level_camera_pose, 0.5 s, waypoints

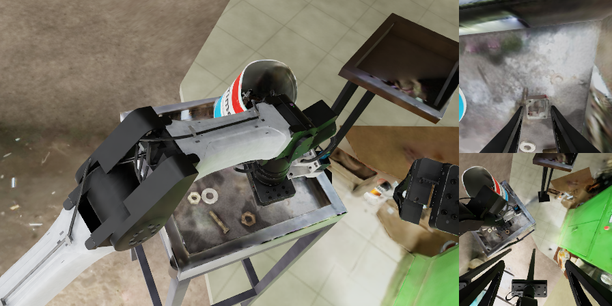R 322 385 204, 10 87 48, 97 2 -23, 95. L 189 678 357, 11 99 8, 31 4 -95, 43. Camera 694, 15 83 54, 98 -18 0
R581596301510587548597502477095 L547670339511599508531504405043

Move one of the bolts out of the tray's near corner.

L540655337508599507528504404045
